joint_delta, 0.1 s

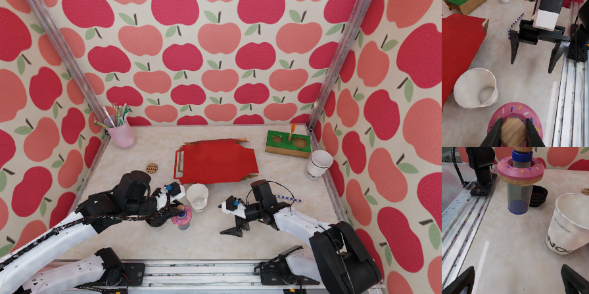R joints 24 69 21 -2 -60 -47, 160 -75 99, -5 92 -39, 100 6 1, 91. L joints -42 54 46 -37 24 19, 158 65 198, 21 -74 -64, -96 -29 1, 23. Camera -139 -82 861, 65 1 -76, -1 -100 -2

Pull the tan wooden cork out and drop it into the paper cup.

R500495490504479496501 L451556469608539518494
